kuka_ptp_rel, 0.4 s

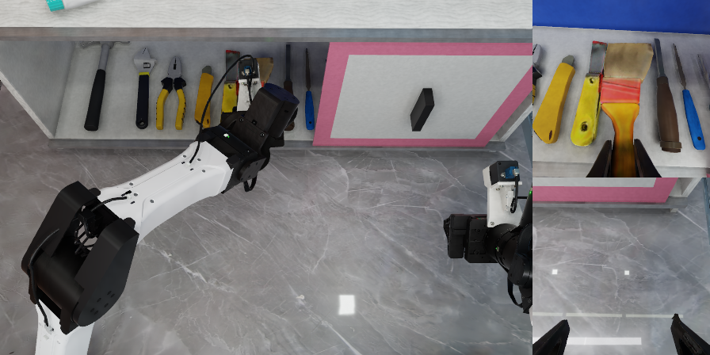R joints -14 57 38 -36 -8 -12, 262 -345 121, 57 0 -82, 0 -100 0, 92. L joints -40 120 91 -15 -29 -31, 479 20 113, 77 0 -64, 3 -100 4, 21. Camera -1 -9 879, 42 1 -91, 0 -100 -1

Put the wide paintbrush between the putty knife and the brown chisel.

R: GRIP(92.9)
L: PTP_REL {A1 1.96, A2 10.69, A3 17.83, A4 -7.57, A5 -0.64, A6 -0.72}
L: GRIP(0.0)
